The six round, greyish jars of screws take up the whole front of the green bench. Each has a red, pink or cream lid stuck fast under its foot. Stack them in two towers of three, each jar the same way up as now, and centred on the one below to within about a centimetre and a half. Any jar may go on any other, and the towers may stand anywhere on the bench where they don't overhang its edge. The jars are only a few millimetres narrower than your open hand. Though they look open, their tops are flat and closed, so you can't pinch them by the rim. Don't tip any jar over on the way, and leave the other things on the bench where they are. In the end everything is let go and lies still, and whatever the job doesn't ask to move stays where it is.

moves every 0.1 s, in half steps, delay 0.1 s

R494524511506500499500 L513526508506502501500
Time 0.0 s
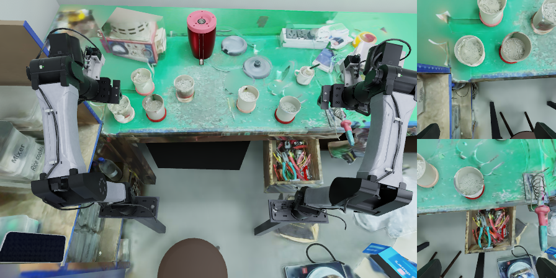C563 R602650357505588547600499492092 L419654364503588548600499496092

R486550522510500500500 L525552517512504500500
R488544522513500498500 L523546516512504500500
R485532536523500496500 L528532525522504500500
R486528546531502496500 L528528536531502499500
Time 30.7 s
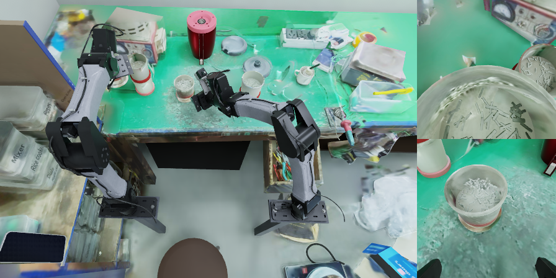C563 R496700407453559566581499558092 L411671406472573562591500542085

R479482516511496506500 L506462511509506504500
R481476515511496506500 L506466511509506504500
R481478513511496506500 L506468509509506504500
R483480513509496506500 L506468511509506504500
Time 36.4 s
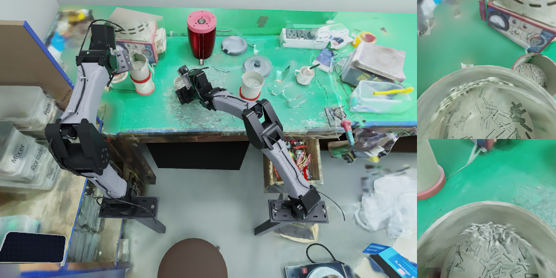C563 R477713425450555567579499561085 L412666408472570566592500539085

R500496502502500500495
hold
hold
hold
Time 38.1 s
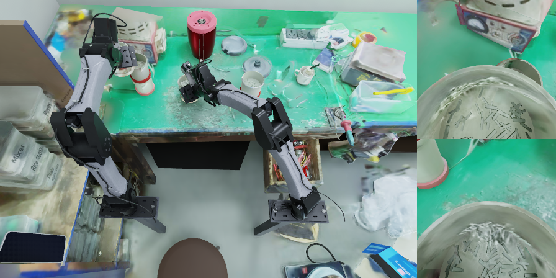C563 R484703419455564562580499560083 L417667417484571568597500523085

R547366523520516514500 L513492527504518499500
R562354519520518514500 L518490538504522499500
R551360521522516514500 L515490531504518499500
R560348517522518514500 L518490536504522499500
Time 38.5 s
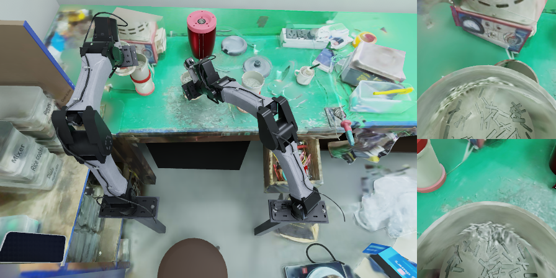C563 R487699418456564563582499558083 L419667419486571569598501519085

R547358521522516514500 L516494525504518499500
R562352515520518514500 L518494534505522497500
R554366516520516514500 L515496527505518497500
R569358513520518512500 L518494536505522497500
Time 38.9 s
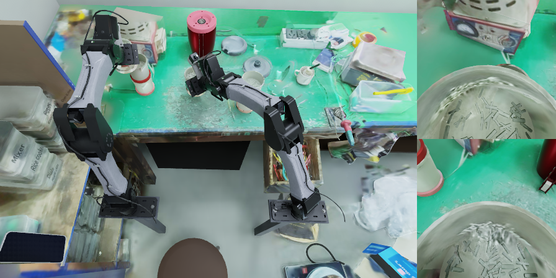C563 R492692418457563565583499556083 L420667421490571569599501514085

R558368515522516512500 L515494529504520499500
R565362510520516512500 L518490536504522499500
R578356508522518512500 L523496541504522499500
R568368508520516512500 L522496536505520497500
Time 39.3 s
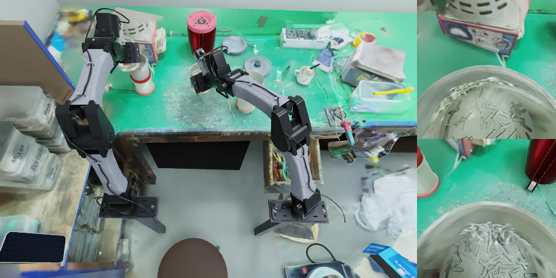C563 R497687417459563566585499553083 L422667425493571570600501509085

R576362506522516512500 L523506539503518496500
R576362506522516512500 L525506539502516498500
R569374502520516512500 L523502539502514498500
R566378504521514510500 L523510529502514498500
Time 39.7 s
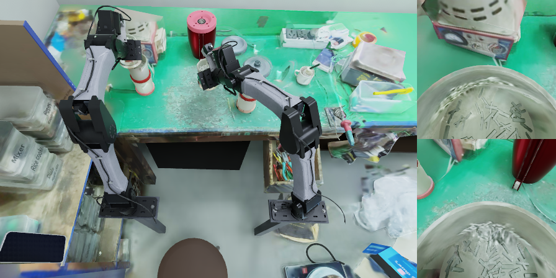C563 R505680416462563568587499550083 L423669429496571570600500506085

R562384503521514510500 L521516518502514498500
R561392501519512509500 L518520515502512498500
R559396501519512509500 L517524517503512496500
R555398502521512510500 L517526517503512496500
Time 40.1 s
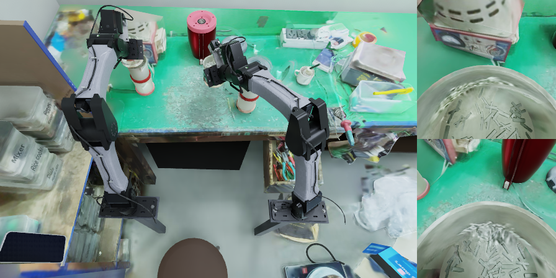C563 R511676416464563569588499547083 L424670431496571571600501505085

R549398501521510510500 L517526517503512496500
R544400502523510510500 L517524517503512496500
R542398502523508510500 L517524517503512496500
R542400502523508510500 L517524517503512496500
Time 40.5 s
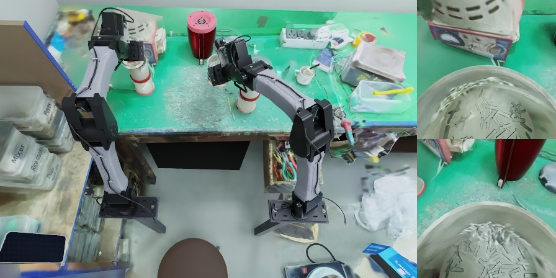C563 R515674415465563569589499546083 L424672431496571570600501505085

R542398504523508510500 L520524516503512496500
R536400504523508510500 L520522516503512496500
R530404503523508510500 L518518513503512496500
R526408503523506510500 L518514515503512496500
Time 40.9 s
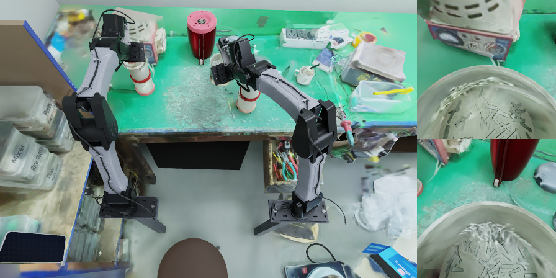C563 R517673415466563570590499544083 L424673432496571571600501505085

R526410503521506510500 L516514513503510496500
R526408505523506510500 L516512513503510496500
R526406505523506510500 L514514511500510498500
R522410504523506510500 L511510508500508500500
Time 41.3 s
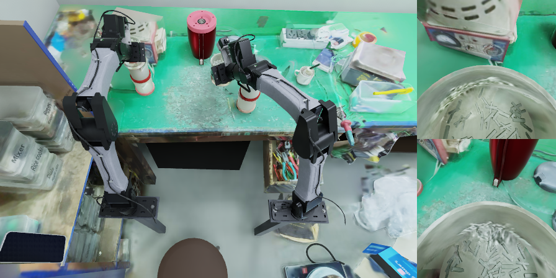C563 R518672415466563570590499544083 L425674433498570571600500503085

R513424506519504509500 L507508505
R503448507515502507500 L504506501
R499478508509502504500 L502506500
R499496508 L502508498
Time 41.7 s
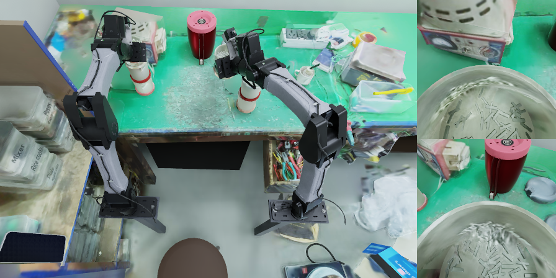C563 R520662414465556575590499543083 L426674434500569572600500500085

R499502506 L500508498
R499504504 L500506498
R500506502 L500506498
R500508502 L500506498
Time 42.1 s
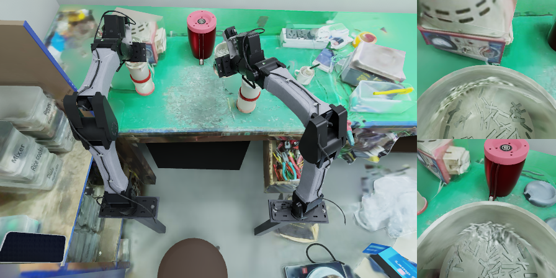C563 R520661415465554576591499542083 L426674434500569572600500500085

R500508502 L500506498
R498508500 L500506498
R498508500 L500506498
R498508500 L500506498
R498508500 L500506498
R498506500 L500506498
R498506500 L500506498
R498504500 L500506498
R498504502 L500506498
R500504502 L500506498
R500504502 L500506498498500500514
R500504502 L500506498498500500508
R498504500 L500504498498500500505
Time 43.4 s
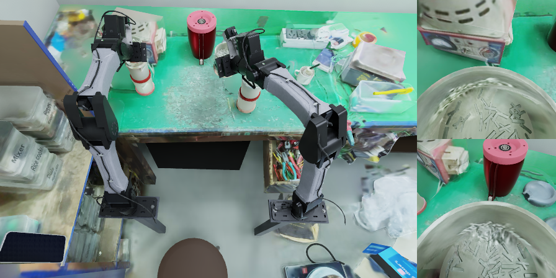C563 R520661415465554577591499542083 L427674434501569572600500500089

R498504500 L495502495
R498504500 L495502495
R500504502 L495502495
R525504496498504500500 L495490483
R550504491498510500500 L495478471
R578504486498514500500 L496462457
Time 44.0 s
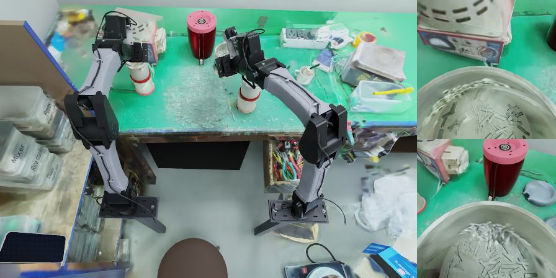C563 R521662415466555576591499542083 L427675434501570572600499499092

R599486479502518500500 L496440444
R591454482509518504500 L496426442
R587436481515516507500 L496406432
R585444481513514504500 L495406428
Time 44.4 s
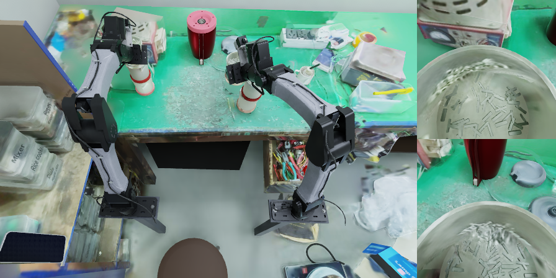C563 R533669413472560576594499535083 L427673429501571570600499499092

R586462483511514504500 L496418424
R557468486509510504500 L497438440
R530480489509504504500 L496448444
R514484490509498504500 L495454448
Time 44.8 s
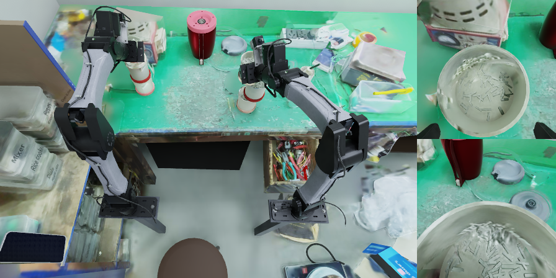C563 R545668411478558578596499527083 L427664423501570572600499499092

R514488490509498504500 L495452448
R512486488509498504500 L495444450
R516490489506498501500 L496442455
R516496491 L495446458
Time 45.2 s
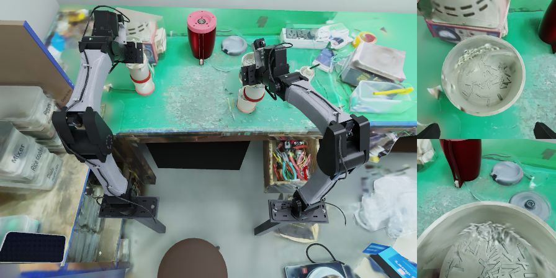C563 R546669411478556580596499527083 L427662419501571570600499499092

R518502489 L495446460
R518506489 L495444462
R520512489 L495442462506498499500
R520514489 L496440465508498499500
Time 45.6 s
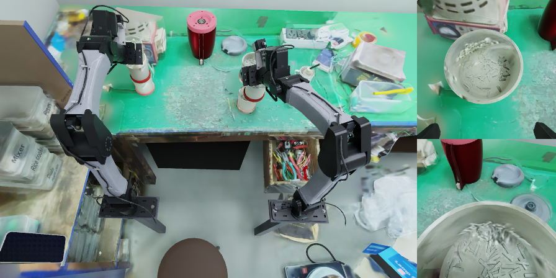C563 R546669411476553581596500528083 L427661416501572569600499499092

R520512489 L495442471508498499500
R519512487 L494444475508498499500
R519512485494500497500 L496446477508498499500
R519512485494500497500 L496446479510498500500
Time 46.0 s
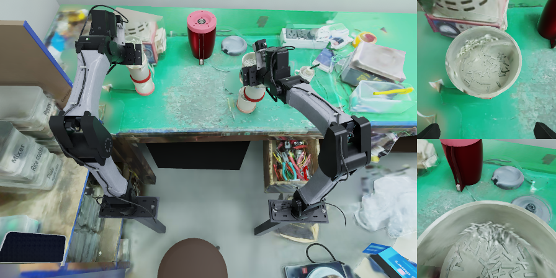C563 R546669411476552582596500528083 L427661415501573568600499499092

R519512485494500497500 L496446479510498500500
R517512487494500497500 L495450483510498500500
R512512488492502497500 L496464489508498501500
R508512489492502497500 L497486495
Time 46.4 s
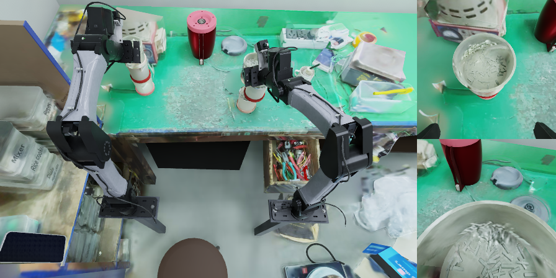C563 R548669410475552582596500529083 L427654413501570572600499499092

R504512491494500497500 L498508500
R504512491494500497500 L496512501
R503512492494500497500 L497510504
R503512494494502497500 L497510504
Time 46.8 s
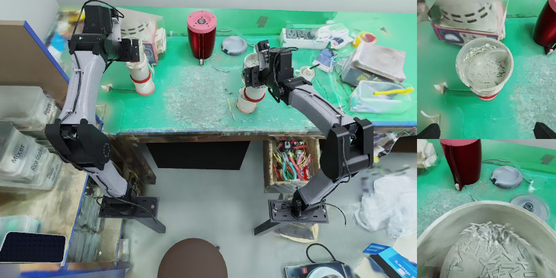C563 R548669410476552582596499529083 L427652412501569572600499499092

R501510496 L497510504
R501510496 L497510504
R501510496 L499510504
R500510498 L499510504
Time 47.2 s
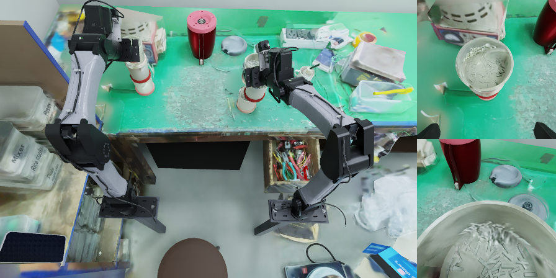C563 R548669410476553582596499529083 L427652412501569572600499499092

R500510498 L497508504
R500510498 L497508504
R500510498 L500508502
R498508498 L500508502
R498508498 L500508502
R498508498 L497508504
R500508498 L500508502
R502508500 L500508502
R502508500 L500504502
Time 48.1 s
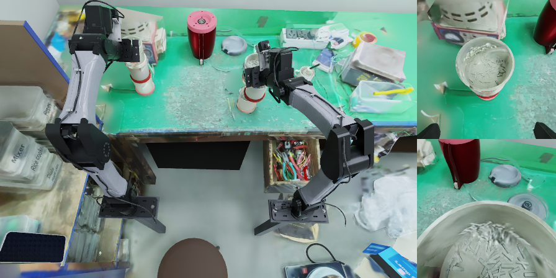C563 R549669410477553582596499528083 L427653412501569572600499499092

R500506500
R498506500
R500506500
R500506500
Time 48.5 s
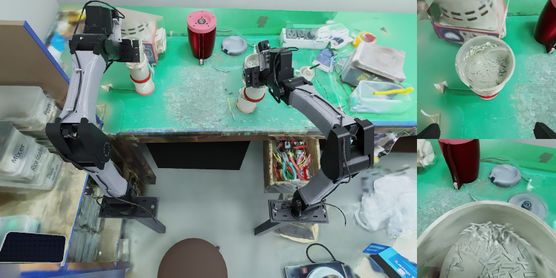C563 R549669409477553582596499528083 L427653412501570572600499500092

R500506500
R500504500498498500514
R500506500498500500510
R495498503502498502506
R488484512509496506500
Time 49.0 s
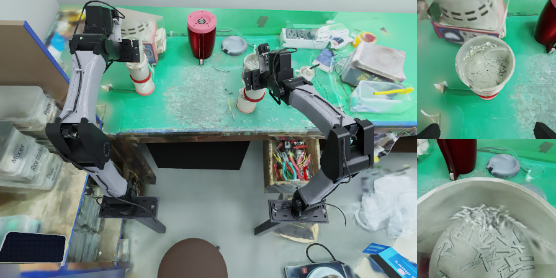C563 R550672408480558579596498526092 L427653412501570572600499500092

R489482514509496506500
R489482514509496506500
R492472499509496506500
R497460483511496506500
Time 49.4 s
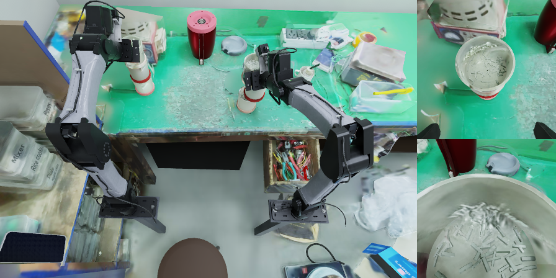C563 R550672408480558579596498526092 L427653412501570572600499500092

R505446462509496506500
R510434443509496506500
R518414422509496506500
R524414403506496503500
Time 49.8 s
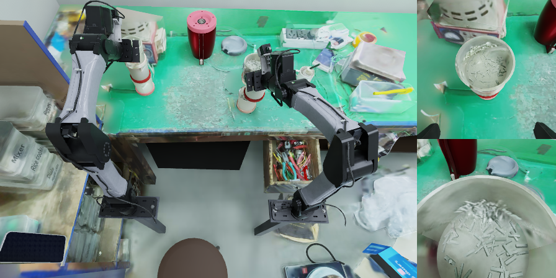C563 R551668404479556580596498526092 L427653412501570572600499500092

R528422389
R529434383
R520466414494498501500
R512494445492498499500
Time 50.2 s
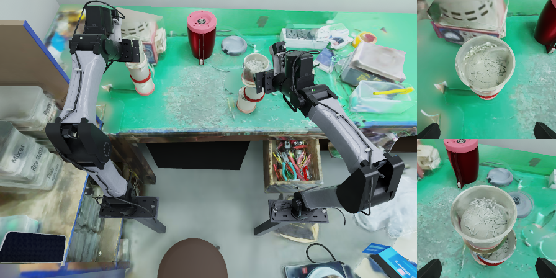C563 R555653391478550584596498527092 L427653412501570572600499500092

R503516470490498498500
R502522478488498498500
R501514482492498501500
R501508484
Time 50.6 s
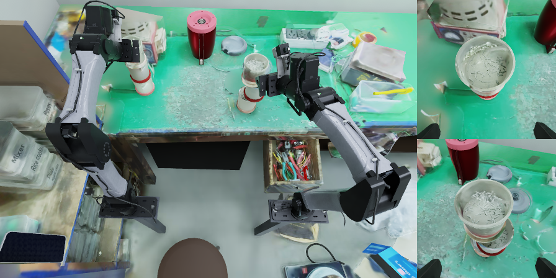C563 R556653387478553582596498527092 L427653412501570572600499500092

R500504488
R498500489
R497494491
R497490493
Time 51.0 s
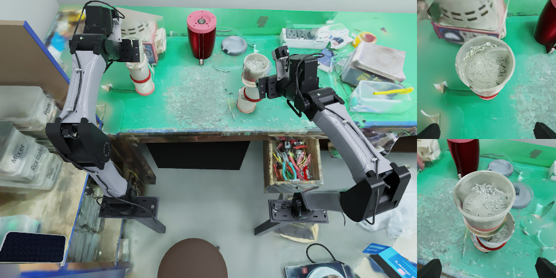C563 R556654386478555581596498527092 L427653412501570572600499500092

R498490498
R500494500
hold
hold
